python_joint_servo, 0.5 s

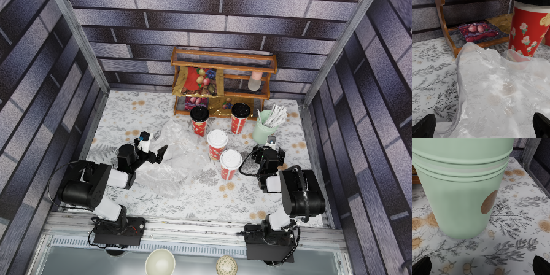R joints 6 91 18 48 18 1, 370 -320 80, 89 -22 -40, -19 -97 12, 95. L joints -7 88 14 57 21 3, 348 200 106, 84 -46 -27, -47 -88 4, 95. Camera -161 -34 1002, 53 1 -85, 6 -100 2
right.servo_j([0.108, 1.583, 0.318, 0.844, 0.309, 0.009])
right.gripper.move(0.095)
left.servo_j([-0.124, 1.543, 0.249, 1.000, 0.358, 0.056])
left.gripper.move(0.095)

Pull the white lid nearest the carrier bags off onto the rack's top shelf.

left.servo_j([-0.255, 1.699, 0.323, 1.231, 0.665, 0.064])
